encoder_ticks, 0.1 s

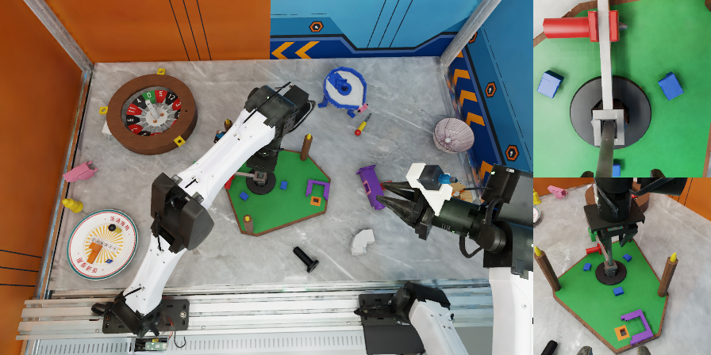R joints -16 51 55 -61 -60 -53, 212 -212 274, 50 76 -42, 84 -55 1, 24. L joints -42 139 138 -93 -7 -117, 350 26 115, 3 13 -99, 97 -25 -1, 31. Camera 33 21 837, 36 -1 -93, -3 -100 0
1869,2625,2669,1355,1362,1447,24,1573,3626,3617,988,1972,712,31

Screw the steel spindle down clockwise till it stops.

1869,2625,2669,1355,1362,1447,25,1571,3628,3624,990,1971,710,24
